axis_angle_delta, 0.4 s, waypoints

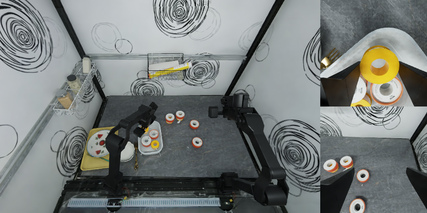R 351 -293 308, 77 4 -64, 5 -100 0, 85. L 360 165 70, 10 17 -98, 84 -54 -1, 53. Camera -123 58 896, 64 -1 -77, -1 -100 0

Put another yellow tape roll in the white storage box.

right position: 0.0 0.0 0.0; rotation: 0.23 -0.90 -0.38 0.1
left position: 0.0 0.0 -2.5; rotation: 0.56 -0.62 0.55 0.1; gripper: 4.1
